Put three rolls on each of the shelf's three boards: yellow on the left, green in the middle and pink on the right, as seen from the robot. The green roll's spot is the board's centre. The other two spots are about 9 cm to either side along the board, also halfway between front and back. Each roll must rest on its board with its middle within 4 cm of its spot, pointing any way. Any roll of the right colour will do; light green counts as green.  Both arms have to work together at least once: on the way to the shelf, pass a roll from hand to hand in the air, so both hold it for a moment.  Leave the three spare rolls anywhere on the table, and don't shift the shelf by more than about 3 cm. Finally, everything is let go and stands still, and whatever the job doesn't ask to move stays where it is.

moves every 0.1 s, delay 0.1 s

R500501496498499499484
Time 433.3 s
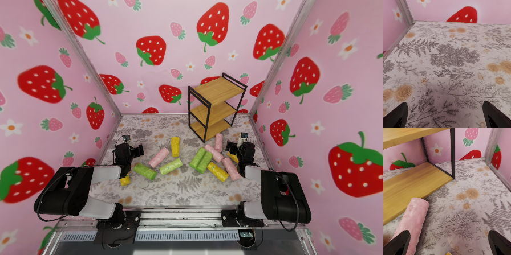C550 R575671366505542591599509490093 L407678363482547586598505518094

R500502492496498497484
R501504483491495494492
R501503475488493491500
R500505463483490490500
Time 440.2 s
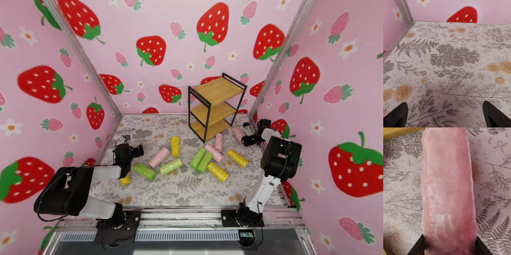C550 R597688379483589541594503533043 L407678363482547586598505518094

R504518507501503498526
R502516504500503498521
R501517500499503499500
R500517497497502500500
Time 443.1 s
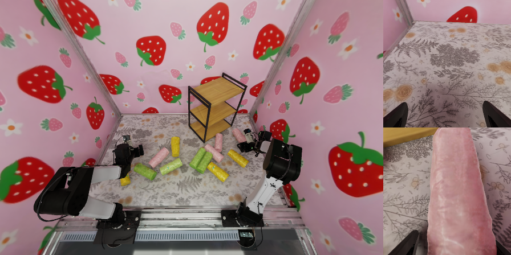C550 R596695378475572565595505532072 L407678363482547586598505518094

R504486511524503504500
R504486512524502504500
R504489511523502504500
R504495508520502504500
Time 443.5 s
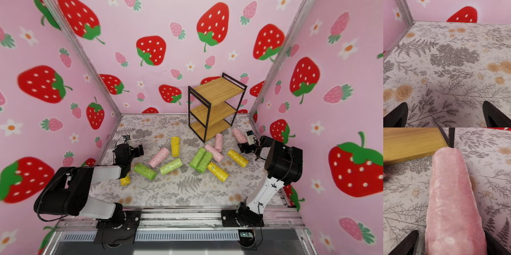C550 R596692380474556579595502531072 L407678363482547586598505518094

R502501504517502505500
R502502502514501504500
R502500501512501503500
R502499501510501503500
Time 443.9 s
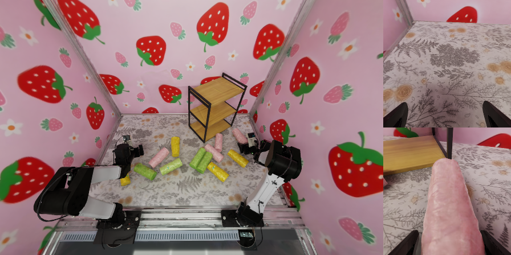C550 R597693381472544585595501530072 L407678363482547586598505518094

R501501499508501502500
R500503498505501502500
R501505496503502502500
R501506496501502502460
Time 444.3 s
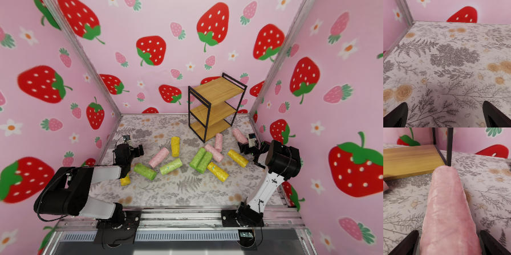C550 R597692381472539588595500531072 L407678363482547586598505518094

R501507496500502502460
R501508495499502502463
R501509495499502502473
R501509495499502502473
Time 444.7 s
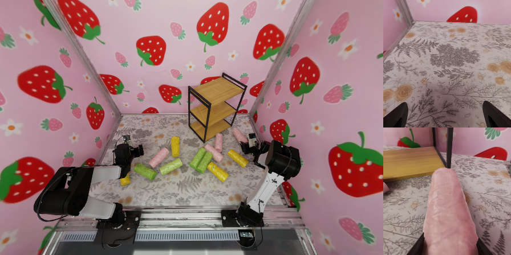C550 R597691382472538588595499531044 L407678363482547586598505518094

R501509495499502502473
R502501494
R502494492
R502476491
R502459490
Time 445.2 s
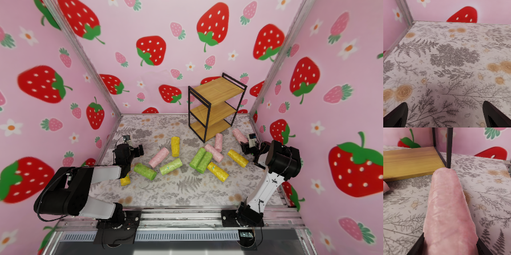C550 R597691380472539588595501530044 L407678363482547586598505518094

R499436493
R495423496500500500490
R490421497
R488423498497499502490
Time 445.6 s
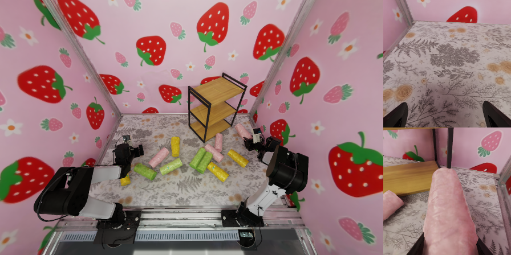C550 R597667379473536589595498530044 L407678363482547586598505518094

R487428496495499503490
R486432495493498504490
R486432493493499504490
R485430492493499504490
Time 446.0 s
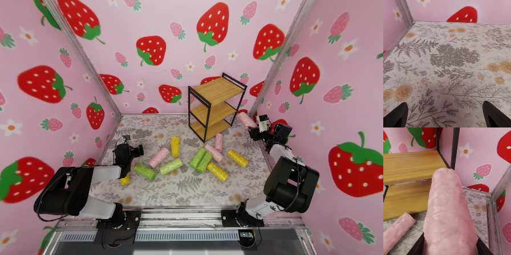C550 R595642380471536589595498532044 L407678363482547586598505518094

R482429491493498504490
R481427492494498503490
R480431493494498503490
R478435493495498503490
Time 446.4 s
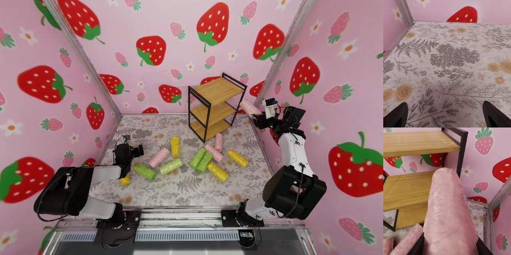C550 R591616381468537587594498535044 L407678363482547586598505518094

R480450494495498503490
R483466497494498503490
R488486500492499503490
R491494501492500503490
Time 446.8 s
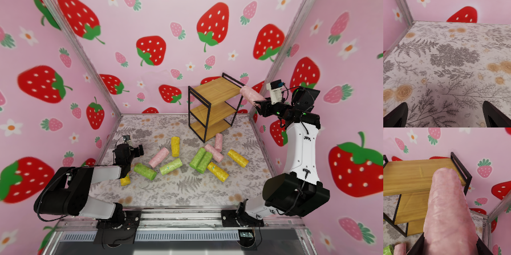C550 R585597380464536586592498539044 L407678363482547586598505518094

R494500500494501502490
R497501499496501501490
R500501500
hold
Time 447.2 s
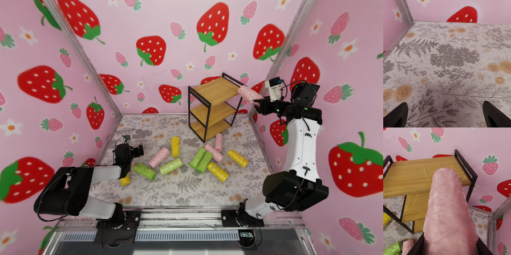C550 R583598379463540584592502540044 L407678363482547586598505518094

R501498503
R501498503
R501498503
R501498503
R501497503
R501497503
R501497503
R501497503
R501497503
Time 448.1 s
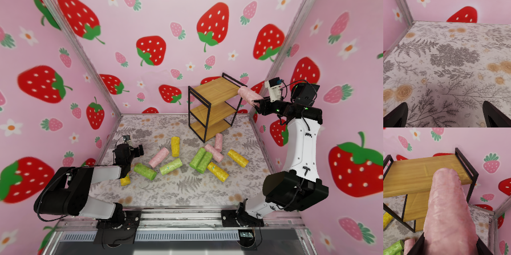C550 R583597379463540584592503540044 L407678363482547586598505518094

R501498503
R501499502
R501499502
R501499502
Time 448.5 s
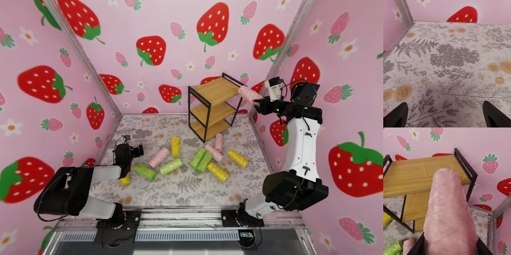C550 R583597379463540584592502539044 L407678363482547586598505518094

R501499502
hold
R500498501
R500498501
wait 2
R500498501
hold
R500497507503500501490
R500495513505499501490
R495496528506498502490
R491498540507496503490
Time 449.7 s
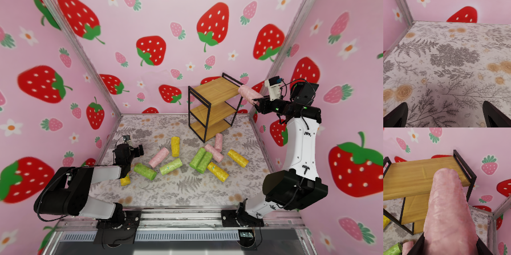C550 R583597383463539585592502539044 L407678363482547586598505518094

R484500551508495503490
R481501556510495503490
R479500558511496503490
R479499559511497503490
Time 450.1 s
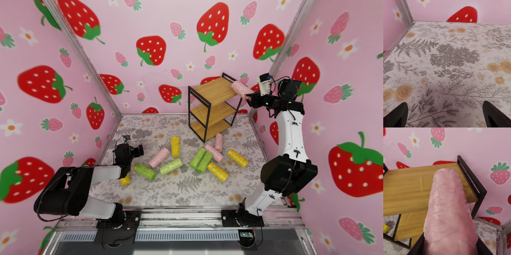C550 R576602400456533583589504545044 L407678363482547586598505518094

R481498556511499503490
R483498552511500502490
R486498542509501502490
R489497536508501501490
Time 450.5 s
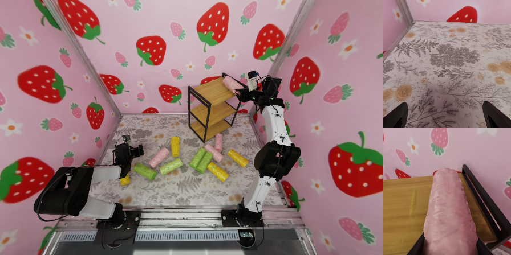C550 R568605417452526584587504549043 L407678363482547586598505518094

R493497528506501501490
R495500523504502501490
R497501518503502500490
R497503515
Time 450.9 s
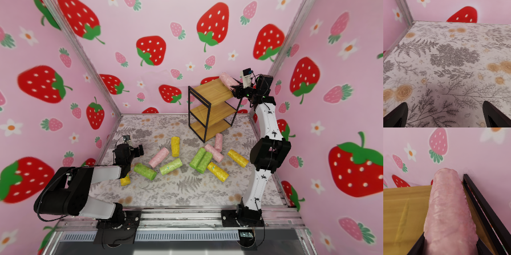C550 R565605424452522585587503549043 L407678363482547586598505518094

R498504513
R499505511
R500504508500501500533
R501504505500501500533
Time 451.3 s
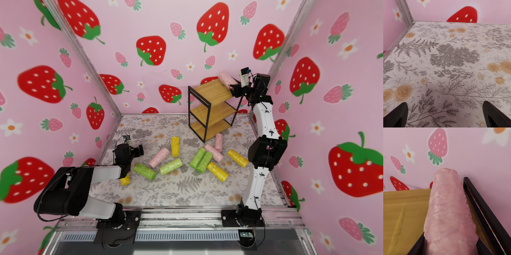C550 R564605427452521585587502549050 L407678363482547586598505518094

R502504503500501500525
R502506503
R502506503
R502506503
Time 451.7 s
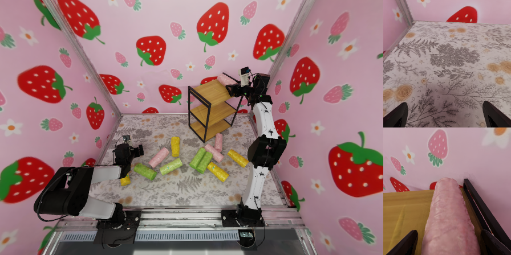C550 R564604427452520585587501549075 L407678363482547586598505518094

R502506503
R502506503
R502506503
R502506503
R502506503
R502506502
R505505497
R507505491
R515498477
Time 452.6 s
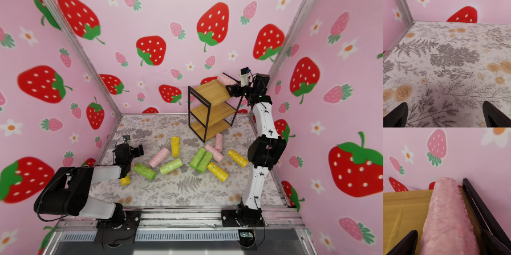C550 R564606428452520585587503549075 L407678363482547586598505518094

R520487462
R529490446497501497511
R533490436498501495511
R528502429495500491506
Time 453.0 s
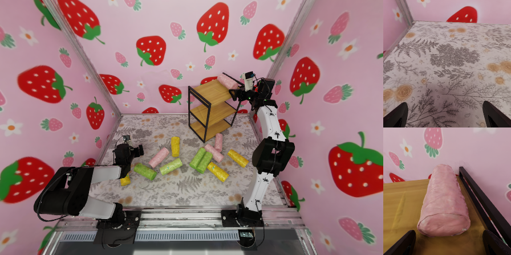C550 R573609416455525586589505545085 L407678363482547586598505518094

R521514427493499488500
R514532429490497485500
R511547432487496484500
R510556435485495484500
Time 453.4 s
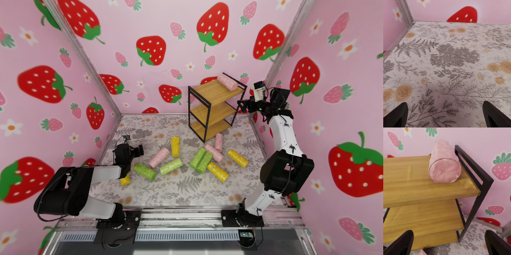C550 R580616395460538584590499543085 L407678363482547586598505518094

R509559437484495483500
R509559437483494483500
R509559437483494482500
R510559436483492483500
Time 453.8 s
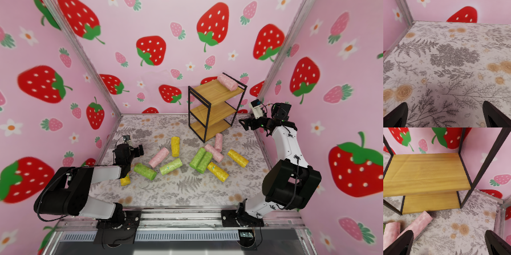C550 R583636378464558574588494547085 L407678363482547586598505518094

R509560435482491484500
R509560435482489486500
R508560435481488488500
R506557435481487490500
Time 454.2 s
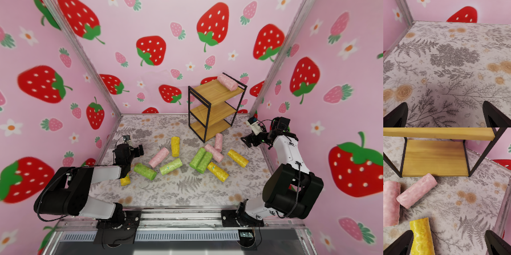C550 R587656361469575559584492554085 L407678363482547586598505518094

R504554436481487492500
R500544442483487495500
R498537448484488497500
R496526458487489499500
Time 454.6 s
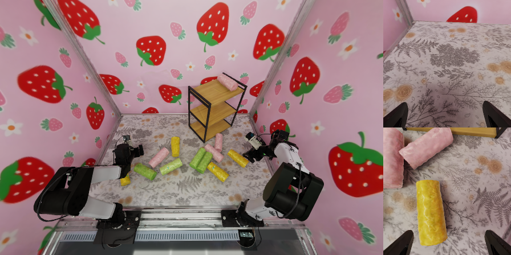C550 R590671346470585543578495563085 L407678363482547586598505518094

R494522463489491501500
R493515472491493502500
R492510478493495503500
R492506483494497503500
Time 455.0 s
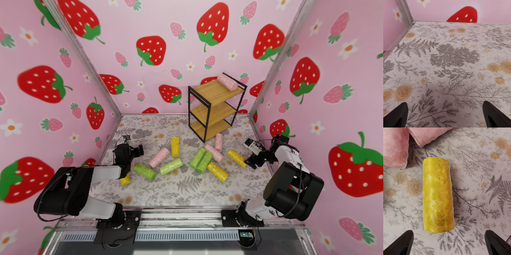C550 R591675341471588537573496568085 L407678363482547586598505518094

R492504484495498504500
R491504484495498504500
R491504484495498505500
R491504485495499505500
